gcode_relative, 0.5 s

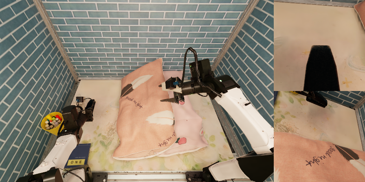R 310 -67 349, 20 83 -52, 91 4 41, 70. L 347 341 152, 87 -4 -49, -1 -100 6, 33. Camera -57 59 801, 64 -1 -77, -1 -100 1

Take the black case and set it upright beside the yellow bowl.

T1 G91 G1 X-0.8 Y-4.0 Z0.9 A0.0 B-0.2 C-0.2 S70.0
T2 G91 G1 X-3.5 Y4.2 Z-54.3 A0.0 B0.0 C0.0 S0.0
